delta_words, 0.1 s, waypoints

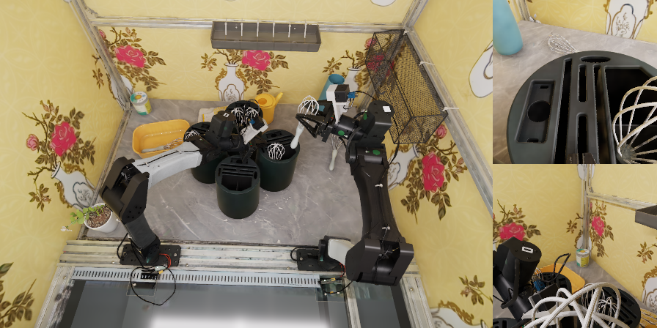R 164 525 503, -88 -1 47, 47 2 88, 48. L 64 717 536, 87 40 29, 31 3 -95, 1. Camera 941, 1 85 53, 100 -1 0

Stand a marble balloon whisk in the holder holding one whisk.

R left 2 down 1 away 10 tipnear 1 close 44 L left 4 down 24 near 7 tipnear 3 ccw 1 tipleft 3 open 1
